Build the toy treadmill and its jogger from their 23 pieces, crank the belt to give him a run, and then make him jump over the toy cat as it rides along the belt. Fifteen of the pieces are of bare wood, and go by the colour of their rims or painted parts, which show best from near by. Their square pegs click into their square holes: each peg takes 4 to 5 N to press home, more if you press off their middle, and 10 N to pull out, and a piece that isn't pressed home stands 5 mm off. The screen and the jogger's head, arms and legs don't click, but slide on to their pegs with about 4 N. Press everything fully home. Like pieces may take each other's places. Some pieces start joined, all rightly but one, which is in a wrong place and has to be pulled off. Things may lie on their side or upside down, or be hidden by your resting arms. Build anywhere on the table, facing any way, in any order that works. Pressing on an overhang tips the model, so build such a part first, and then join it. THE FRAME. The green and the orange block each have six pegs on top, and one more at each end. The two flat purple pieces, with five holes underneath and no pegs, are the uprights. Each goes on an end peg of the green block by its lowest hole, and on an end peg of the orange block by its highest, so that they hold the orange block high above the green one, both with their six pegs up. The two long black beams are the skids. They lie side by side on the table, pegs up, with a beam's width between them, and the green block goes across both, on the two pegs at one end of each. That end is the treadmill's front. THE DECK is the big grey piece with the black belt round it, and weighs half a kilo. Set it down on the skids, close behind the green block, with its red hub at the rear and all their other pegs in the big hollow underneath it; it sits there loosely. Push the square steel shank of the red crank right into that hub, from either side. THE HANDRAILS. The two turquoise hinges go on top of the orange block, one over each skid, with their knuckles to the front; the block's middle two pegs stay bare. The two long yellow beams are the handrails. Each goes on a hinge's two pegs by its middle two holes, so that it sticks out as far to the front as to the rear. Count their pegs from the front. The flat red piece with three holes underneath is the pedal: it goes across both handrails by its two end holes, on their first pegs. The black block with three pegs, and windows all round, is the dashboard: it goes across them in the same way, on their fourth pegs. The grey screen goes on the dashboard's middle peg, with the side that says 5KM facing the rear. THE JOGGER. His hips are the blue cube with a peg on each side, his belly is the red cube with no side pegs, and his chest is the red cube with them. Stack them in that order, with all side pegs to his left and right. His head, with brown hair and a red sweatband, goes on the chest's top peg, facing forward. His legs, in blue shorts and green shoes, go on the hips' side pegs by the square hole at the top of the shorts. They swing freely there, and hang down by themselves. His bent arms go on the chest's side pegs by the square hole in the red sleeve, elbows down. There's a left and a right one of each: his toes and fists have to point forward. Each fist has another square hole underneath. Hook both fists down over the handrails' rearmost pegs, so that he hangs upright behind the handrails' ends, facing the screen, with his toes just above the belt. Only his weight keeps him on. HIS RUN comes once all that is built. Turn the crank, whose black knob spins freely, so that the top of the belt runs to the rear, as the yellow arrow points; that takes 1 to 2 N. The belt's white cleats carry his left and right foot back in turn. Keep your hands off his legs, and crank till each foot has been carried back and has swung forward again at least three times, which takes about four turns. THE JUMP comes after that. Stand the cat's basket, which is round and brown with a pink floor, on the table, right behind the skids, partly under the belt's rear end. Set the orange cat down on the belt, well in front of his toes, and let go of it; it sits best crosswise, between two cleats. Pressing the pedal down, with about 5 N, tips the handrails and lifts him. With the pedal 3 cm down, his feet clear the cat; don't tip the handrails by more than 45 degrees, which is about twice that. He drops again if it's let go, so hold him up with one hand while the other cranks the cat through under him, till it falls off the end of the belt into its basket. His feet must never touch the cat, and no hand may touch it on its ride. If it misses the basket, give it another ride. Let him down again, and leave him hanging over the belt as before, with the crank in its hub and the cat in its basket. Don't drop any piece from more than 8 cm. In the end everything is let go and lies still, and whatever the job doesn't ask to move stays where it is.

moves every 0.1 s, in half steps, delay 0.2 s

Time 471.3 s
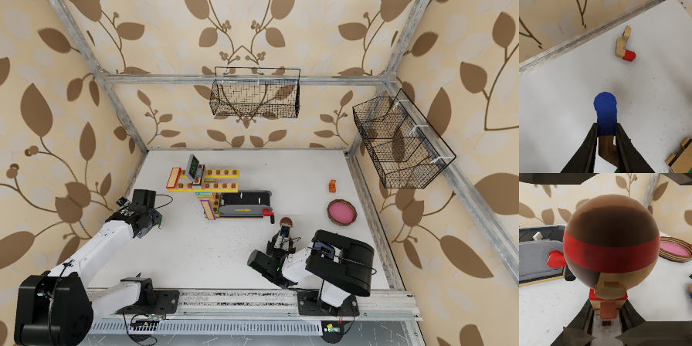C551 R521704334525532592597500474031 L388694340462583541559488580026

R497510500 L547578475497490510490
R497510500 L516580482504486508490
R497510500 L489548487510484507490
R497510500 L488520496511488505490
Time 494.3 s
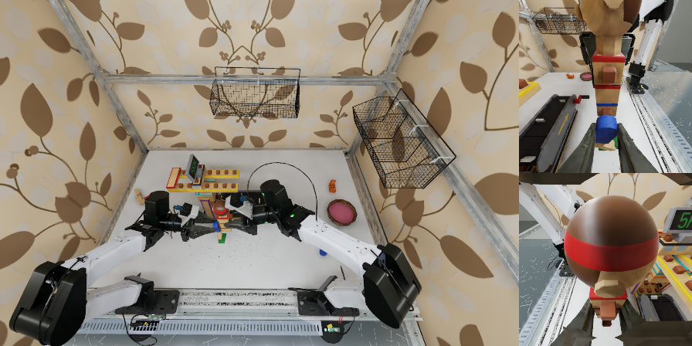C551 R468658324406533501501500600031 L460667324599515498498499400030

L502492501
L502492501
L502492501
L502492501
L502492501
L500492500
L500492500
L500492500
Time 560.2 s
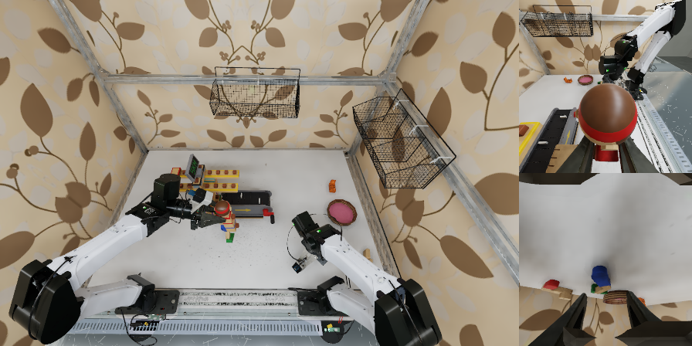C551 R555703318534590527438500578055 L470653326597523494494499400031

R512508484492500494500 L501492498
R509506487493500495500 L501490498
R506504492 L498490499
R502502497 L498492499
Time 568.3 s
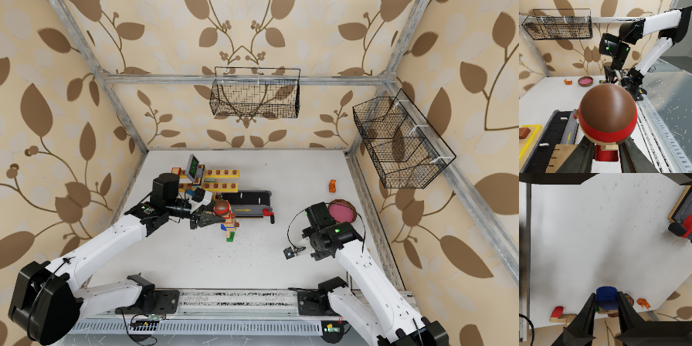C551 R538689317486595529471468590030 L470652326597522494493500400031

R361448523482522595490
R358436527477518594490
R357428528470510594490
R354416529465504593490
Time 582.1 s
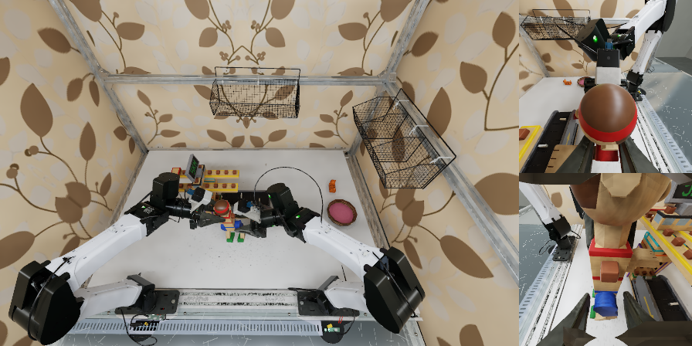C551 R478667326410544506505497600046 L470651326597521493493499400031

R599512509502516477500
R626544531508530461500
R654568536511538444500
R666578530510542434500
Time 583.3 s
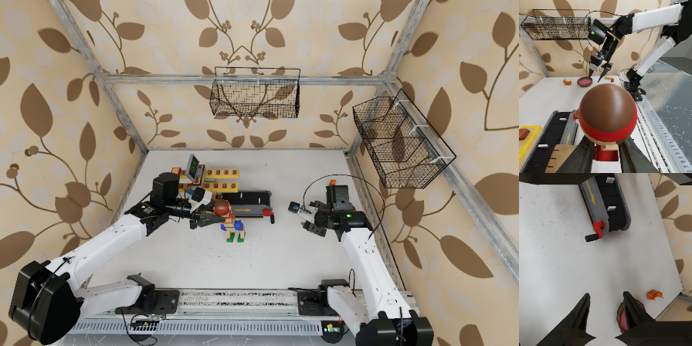C551 R544679334475585547534463586046 L470651326597521493493499400031

R649554346436506428500
R641552333426504432500
R621554343423500443500
R599556357422498454500
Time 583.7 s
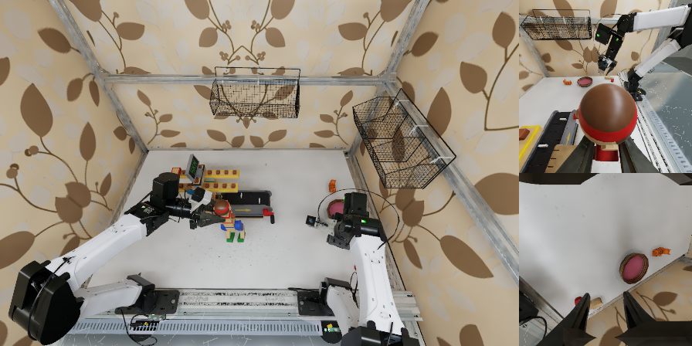C551 R568683320511594531529467589046 L470651326597521493493499400031

R575568399433496470500
R563578432443496479500
R558602450455496488500
R556614459465496490500
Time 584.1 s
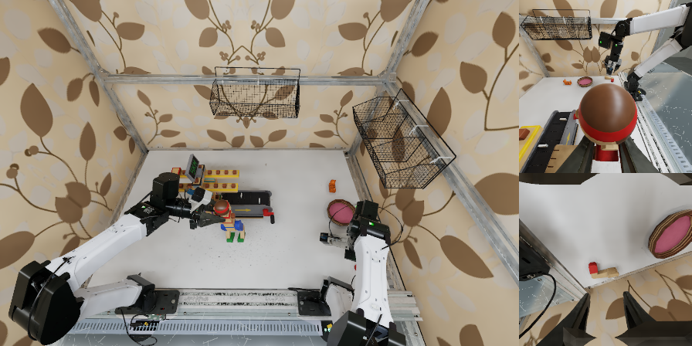C551 R581689309529595509526483595046 L470651326597521493493499400031

R540582465477496491500
R521540473486496492500
R510510480491496496500
R500508468488500499500
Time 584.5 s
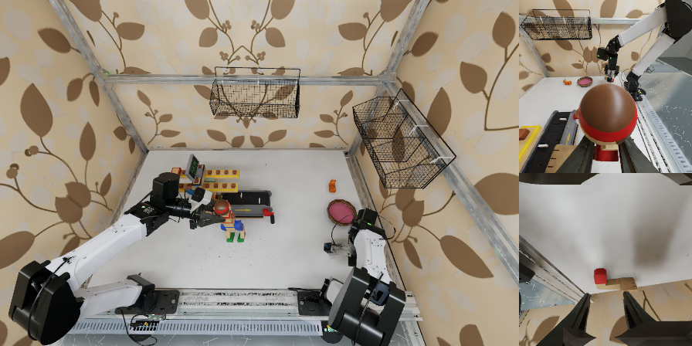C551 R589704307533594497524494597046 L470651326597521493493499400031

R495510459483500503500
R492510455482502504500
R491512454480502503500
R490512456482502504500
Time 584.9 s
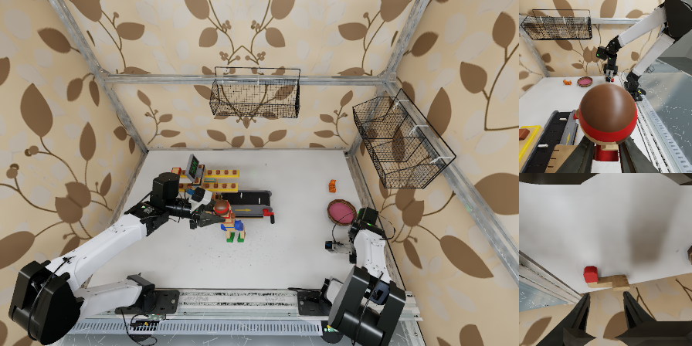C551 R590704309535594500523491597046 L470651326597521493493499400031

R490512456482502504500
R488512455482502504500
R489512453482502504500
R489512453482502504500
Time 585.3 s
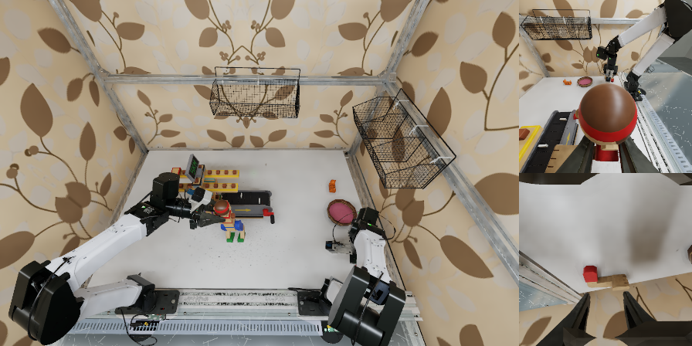C551 R591704309536593500522491597046 L470651326597521493493499400031

R489512453480502503500
R488512452479502505500
R488512452481502506500
R488512452481502506500
R486512454481502506500
R486512454481502506500
R486512454481502506500
R486512454482502504500
R486512454482502504500
R486512454481502506500
R486512454481504506500
R486514454481502506500
R486514454481502506500
R486514454481502506500
R486514454481502506500
R486514454481502506500
R487512456482502504500
R489508463485502504500
R493504475490502503500
R494502484493502503500
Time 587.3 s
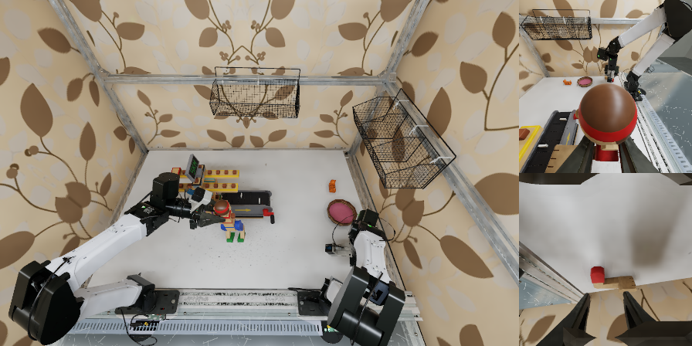C551 R590705306534594495523496597046 L470651326597521493493499400031

R495502487494500501500
R495502487
R496502488
R495500489
R495500489
R502518487
R505532486
R508538486
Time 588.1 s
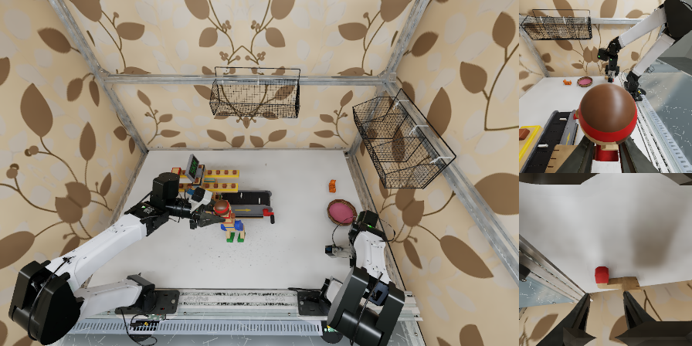C551 R590705305534594494523497597046 L470651326597521493493499400031

R509534494
R512526501
R510522503
R508522499
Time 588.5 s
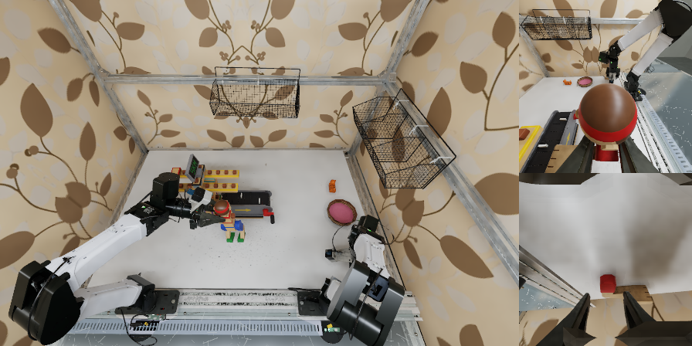C551 R591710302534594492524500597046 L470651326597521493493499400031

R507522497
R506522499
R506520499
R503516500
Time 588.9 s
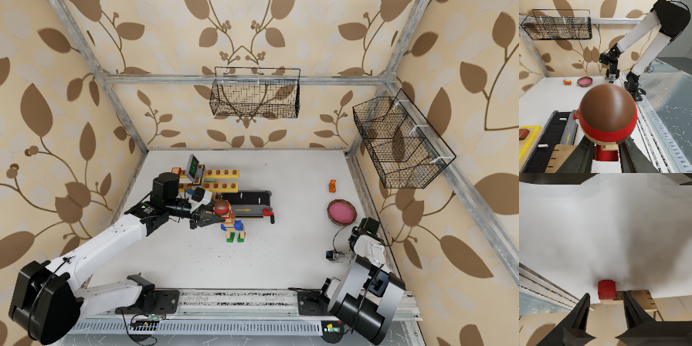C551 R592714302534594493524499597046 L470651326597521493493499400031

R500510500
R498506499
R495506497
R495506497
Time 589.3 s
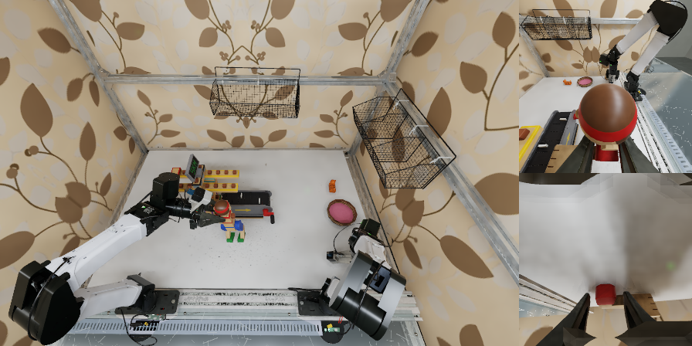C551 R593715303535593493524498597046 L470651326597521493493499400031

R493506495
R493506495
R493506495
R493506495
R493506495
R493506495
R495504497
R497502498
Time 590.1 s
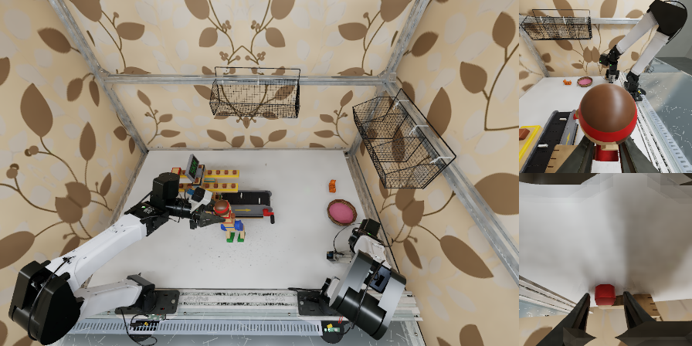C551 R593715303535593493523499597046 L470651326597521493493499400031

R497502498
R497502498
R497502498
R497502498
R497502498
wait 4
R498500499497500500460
R498500499497500500460
R500500500499500502474
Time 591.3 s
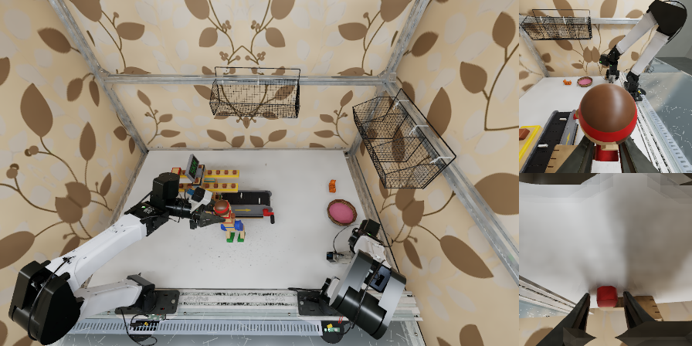C551 R593716302534594492523499597026 L470651326597521493493499400031

R500500500499500502477
R499500502499500502478
R500500500497500500478
hold
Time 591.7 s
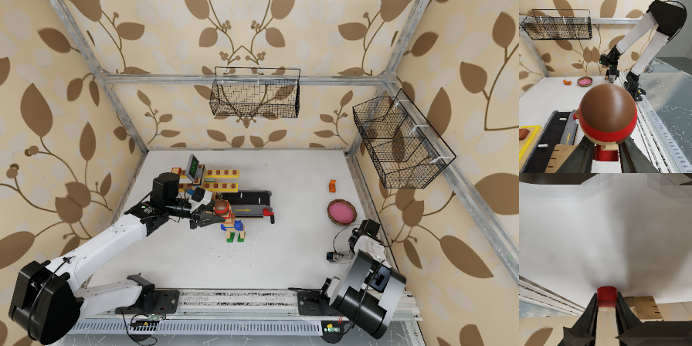C551 R593716302534594492523499597023 L470651326597521493493499400031

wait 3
R499474502
R499446502
R498414503502500501490
R498392506
R472398497509500504490
R443414487513500509490
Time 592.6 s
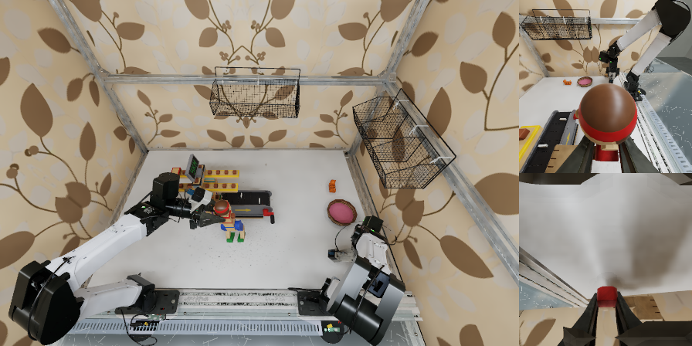C551 R594705304535594494523497597023 L470651326597521493493499400031

R425438491518500516490
R419450506525500520490
R406452546537500531490
R392448580550500540490
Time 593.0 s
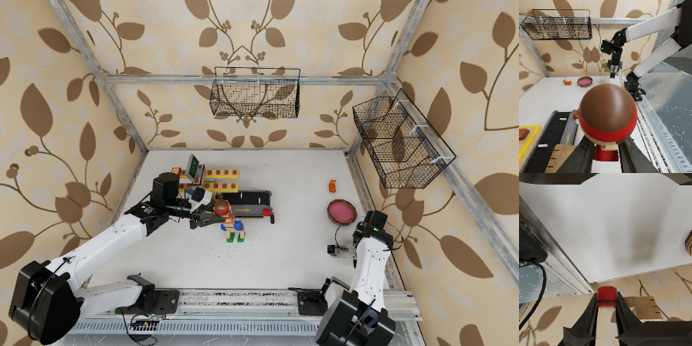C551 R586694303532595504521489597023 L470651326597521493493499400031

R373438599556500552490
R363434603556502562490
R353426596549502569490
R344418588544498576490
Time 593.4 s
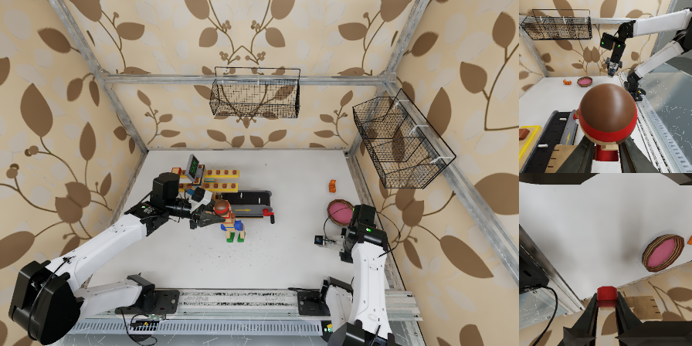C551 R569687315511596526520472594023 L470651326597521493493499400031

R339408574535496579490
R334402564528492581490
R331396544518488584490
R330390529510484586490
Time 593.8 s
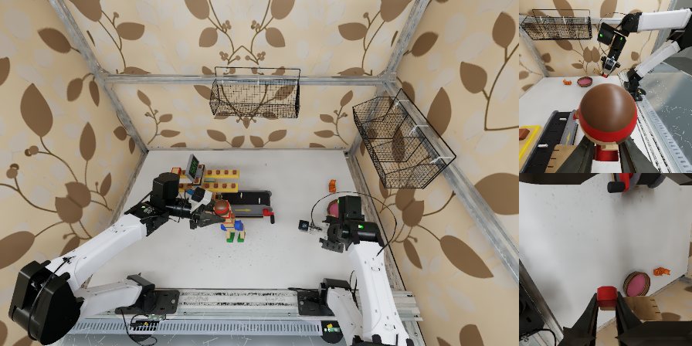C551 R549679323482590539525466591023 L470651326597521493493499400031

R331384507501478584490
R330378494494472584490
R332378481485468580490
R335378473479464578490
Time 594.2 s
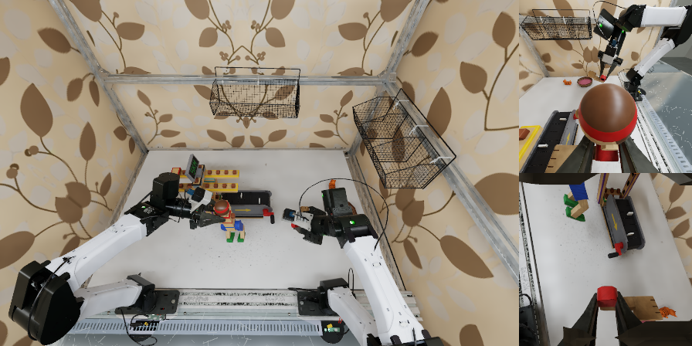C551 R524668325446576536525474593023 L470651326597521493493499400031

R357400487480468567490
R382420504483474554490
R378444519488480541490
R362452525496482534490
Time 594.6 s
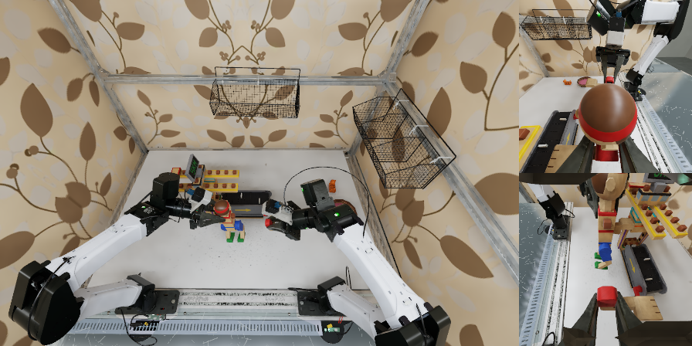C551 R500659322420558512513498599023 L470651326597521493493499400031

R392452521504488530490
R435448522510498524490
R471442521512502521490
R481448513512502518490
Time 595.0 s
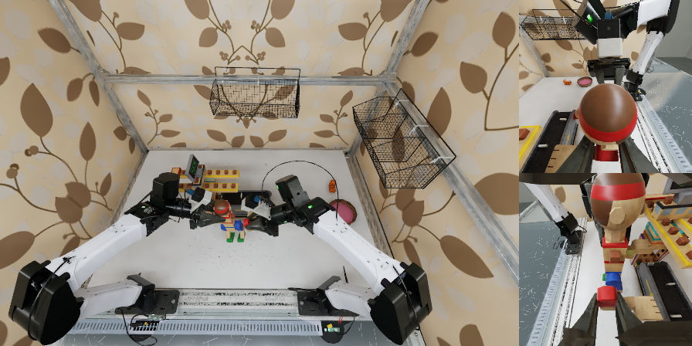C551 R485660323415552501505506600023 L470651326597521493493499400031

R486454510510500514490
R487456508511500513490
R488458506511500513490
R488458506511500513490
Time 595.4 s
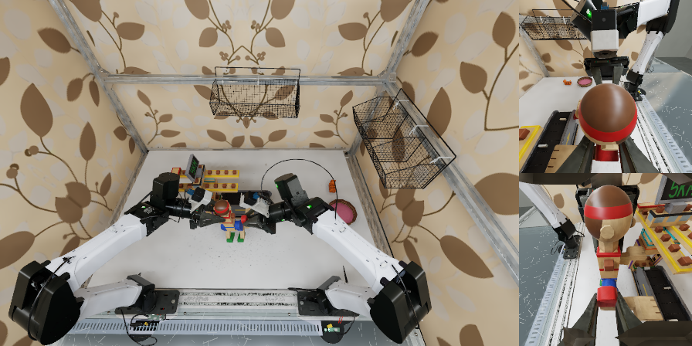C551 R484658324414550503506505600023 L470651326597521493493499400031

R488458506511498513490
R488460506511498513490
R488460506511498513490
R487460505511498513490
R487460505511498513490
R488460506511498513490
R489460505509498511490
R489460505509498511490
R488460504509498511490
R488460504509498511490
R488460504509498511490
R489460505509498511490
R489460505509498511490
R489462505509498511490
R490464503509498511490
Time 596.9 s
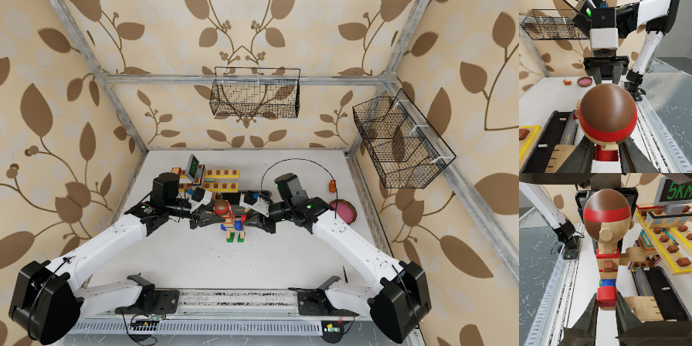C551 R484658324413550503507505600023 L470651326597521493493499400031

R490466503507498510490
R490466503507498510490
R490466503507498510490
R490466503507498510490
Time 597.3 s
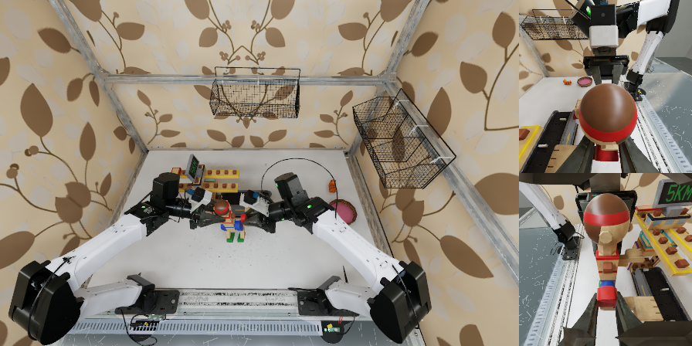C551 R483657324413549504507504600023 L470651326597521493493499400031

R490466503509498509490
R490468503509498509490
R490468503509498509490
R492468501509498509490
R492468501509498509490
R492468501509498509490
R492470501509498509490
R486454502512498514490
R483440503514498518490
R484444501513498516490
R486454500511496513490
R490466497507496510490
R491474496506496509490
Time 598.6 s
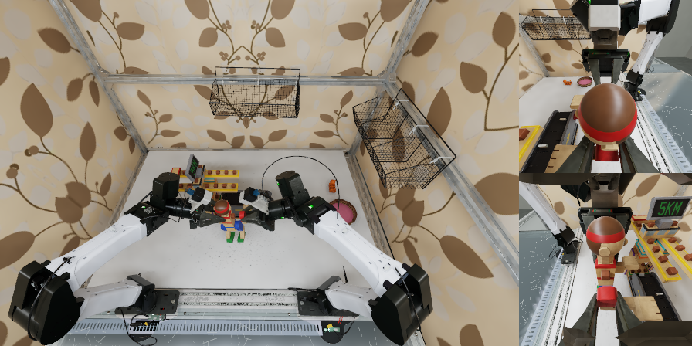C551 R482653325411545506507500600023 L470651326597521493493499400031

R492484497504496505490
R495492497502498504490
R498498496500498500490
R498504496
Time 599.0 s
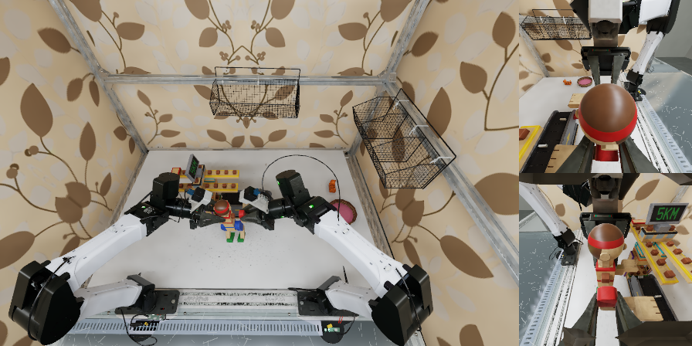C551 R482652325411544506507500600023 L470651326597521493493499400031

R501508496497498498490
R500510497
R500508497
R498506499
R498506499
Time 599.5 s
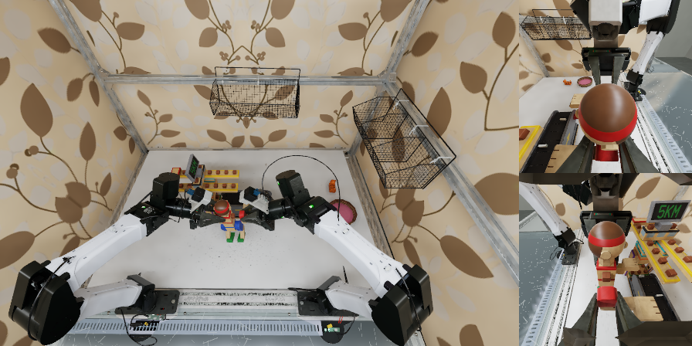C551 R482653325411545505507501600023 L470651326597521493493499400031

R498506499
R498506499
R498506499
R498506499
R498506499
R498506499
R498504499
R498504499
hold
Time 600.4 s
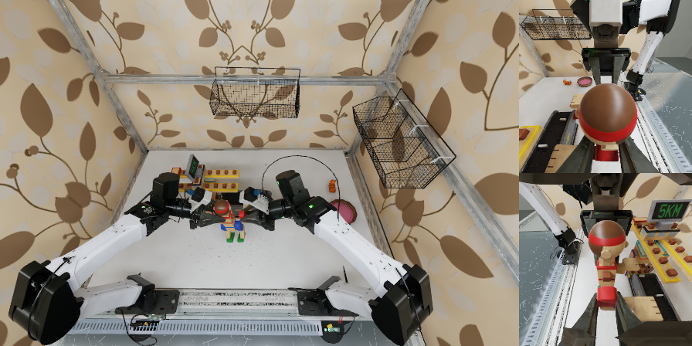C551 R482653325411545505506501600023 L470651326597521493493499400031

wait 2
R493504500
R487504501
R482504502
R479502502
R483498503
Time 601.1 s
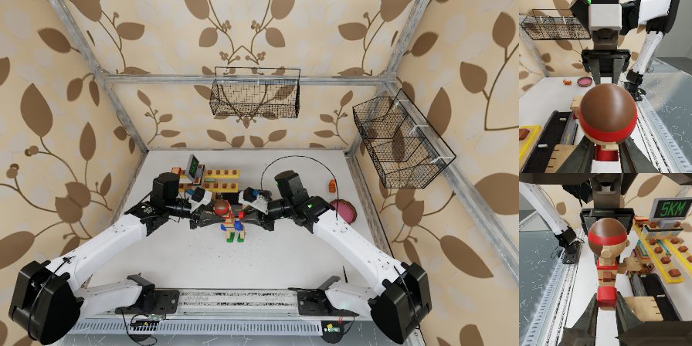C551 R482654325411546504505502600023 L470651326597521493493499400031

R490498507
R494498508
R496498509
R497498508
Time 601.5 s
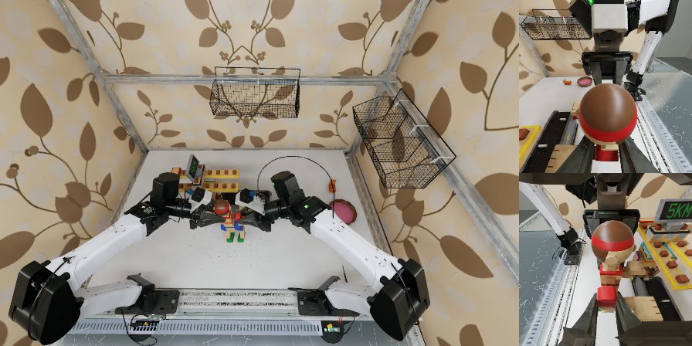C551 R479654324411545502503502600023 L470651326597521493493499400031

R497500508
R497500508
R497500508
R497500508
R497500508
R498500506
R499498504
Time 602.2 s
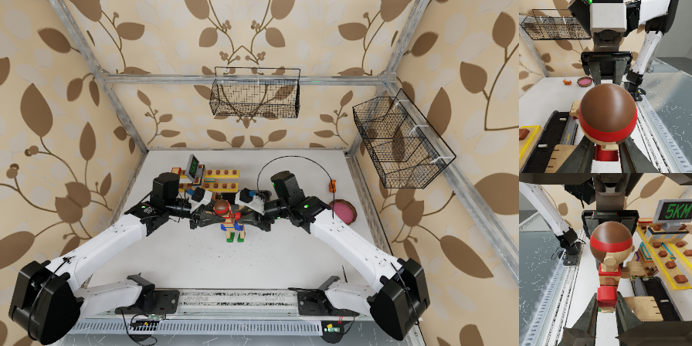C551 R479654324411545503504502600023 L470651326597521493493499400031

hold
hold
hold
hold
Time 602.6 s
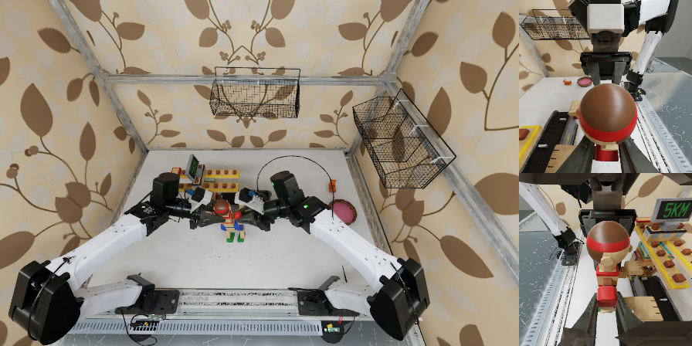C551 R479654325411546504506501600023 L470651326597521493493499400031

R497498500
R494500501
R494500501
hold
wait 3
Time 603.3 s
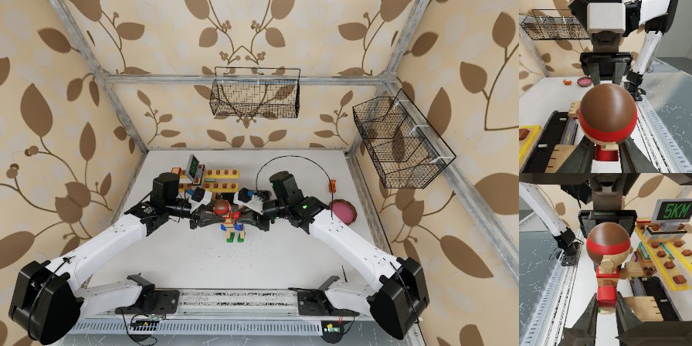C551 R478654325411545504506501600023 L470651326597521493493499400031

hold
R498500499
R496502499503500500490
R496502499
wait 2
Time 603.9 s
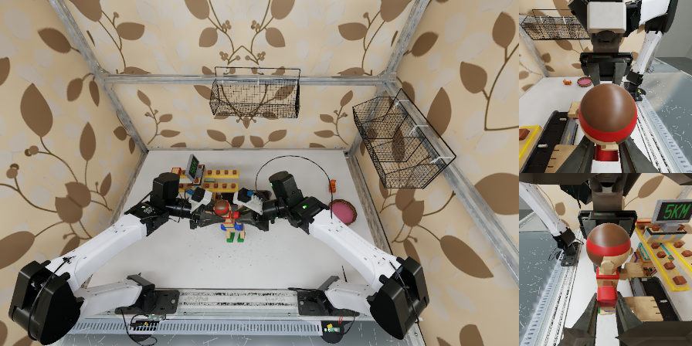C551 R478654325411545505505500600023 L470651326597521493493499400031

hold
hold
hold
hold
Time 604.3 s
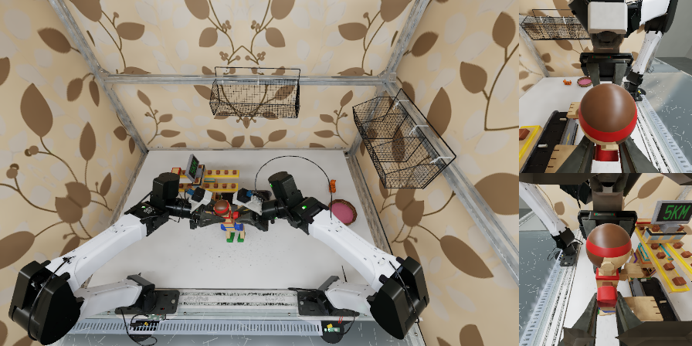C551 R478654325411545505506500600023 L470651326597521493493499400031

hold
R498500499
R496500499
R497500500
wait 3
R491498499500498503490 L501496498501502498490
R487494498502496504490 L503492495502504497490
R481492496504494505490 L507488493505506496490
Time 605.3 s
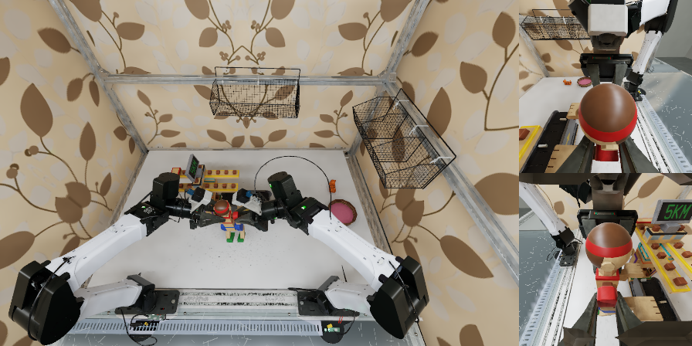C551 R477654325411546505506500600023 L470651326597521493493499400031

R479490495503494507490 L510484490506508495490
R475488494504492508490 L511480488507510493490
R470486494506490509490 L513476485509512491490
R477486494506492509490 L512478486509510491490
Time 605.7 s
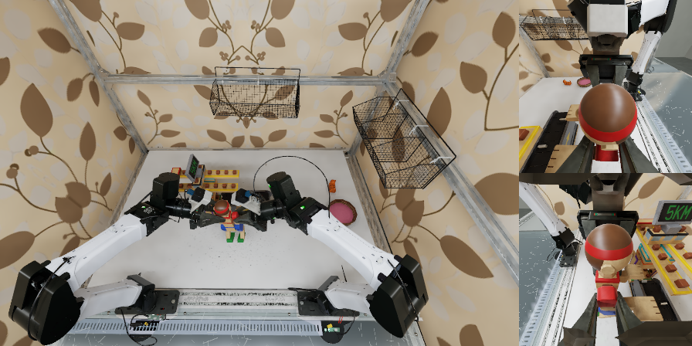C551 R476654325411545504505500600023 L470651326597521492492499400031

R477484494506492509490 L512476486510510493490
R479484492506492509490 L512476486510510493490
R479484492506490509490 L512476486510510493490
R479484492506490509490 L512476486510512493490
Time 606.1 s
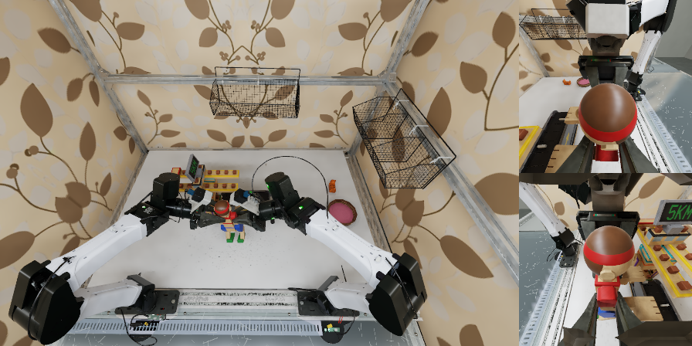C551 R476655325411545505505500600023 L470651326597521492492499400031

R485486494505492506490 L510480490507508493490
R488490496504494505490 L507484493506506495490
R492492497502496504490 L505488496505504496490
R494492498 L502490497504504498490
R494494498 L504490498504504498490
R494492498 L502490497
R494492498 L503490495504504498490
R494492498 L504490498504504498490
R494492498 L505490496504504498490
R494492498 L503490495
R494492498 L502490497
R494492498 L503490495504504498490
R494492498 L505488496505504496490
R494492498 L505488496505504496490
R494492498 L505488496505504496490
